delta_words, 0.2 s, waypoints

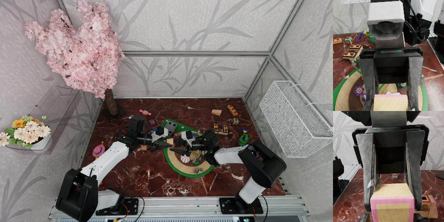R 30 697 365, -100 -2 -1, -1 -3 100, 44. L 19 668 366, 96 27 2, 0 8 -100, 31. Camera 882, 0 77 64, 100 0 0

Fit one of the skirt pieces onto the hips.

R right 2 down 2 away 1 tipaway 0 open 1 L close 31
